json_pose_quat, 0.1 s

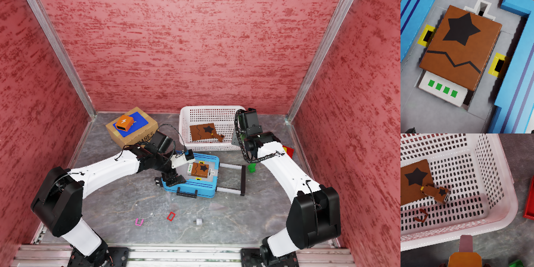R 413 -223 211, 70 -2 -72, -14 -99 -10, 23. L 292 24 125, 18 -56 -81, -97 -26 -3, 79. Camera -135 -45 882, 64 -1 -77, 1 -100 1
{"right": {"position": [0.413, -0.223, 0.211], "rotation": [0.020, -0.923, 0.084, -0.375], "gripper": 0.023}, "left": {"position": [0.292, 0.024, 0.125], "rotation": [0.175, 0.751, -0.583, 0.255], "gripper": 0.079}}

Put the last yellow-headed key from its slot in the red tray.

{"right": {"position": [0.431, -0.250, 0.232], "rotation": [0.025, -0.892, 0.064, -0.447], "gripper": 0.012}, "left": {"position": [0.299, 0.017, 0.136], "rotation": [0.173, 0.721, -0.630, 0.232]}}
